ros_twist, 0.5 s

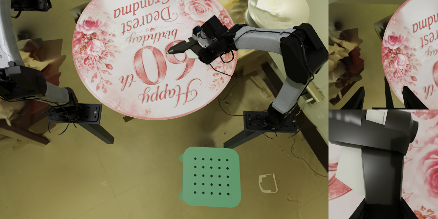R 277 -131 274, 24 22 -94, 68 -73 0, 42. L 276 451 551, 46 1 -89, 3 -100 0, 55. Camera -259 25 1187, 30 1 -95, 5 -100 0

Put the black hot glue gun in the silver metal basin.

right_twist: {linear: {x: 0.034, y: -0.081, z: 0.167}, angular: {x: -0.03, y: 0.02, z: -0.15}}
right_gripper: {position: 0.000}
left_twist: {linear: {x: -0.098, y: -0.172, z: -0.064}, angular: {x: 0.31, y: -0.04, z: -0.50}}
left_gripper: {position: 0.055}
